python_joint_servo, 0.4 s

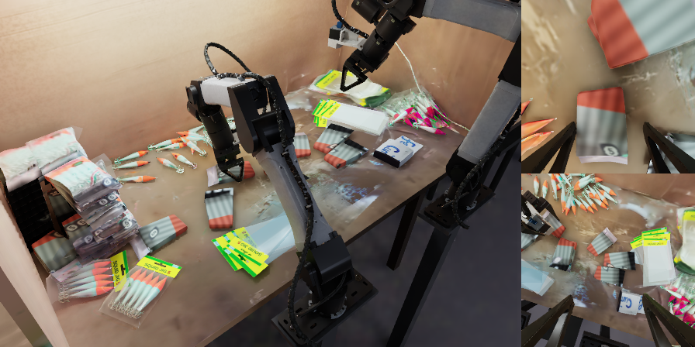R joints 12 83 86 -68 -3 -6, 324 -151 242, 41 14 -90, 33 -95 0, 88. L joints -6 141 120 -77 14 109, 436 140 29, -16 -23 -96, -91 42 5, 87. Camera -257 588 705, 61 -47 -65, -61 -79 -1
right.servo_j([0.209, 1.443, 1.503, -1.181, -0.051, -0.109])
right.gripper.move(0.088)
left.servo_j([-0.108, 2.457, 2.101, -1.350, 0.246, 1.901])
left.gripper.move(0.087)

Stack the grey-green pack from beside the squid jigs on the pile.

left.servo_j([-0.108, 2.464, 2.075, -1.271, 0.244, 1.899])
left.gripper.move(0.086)
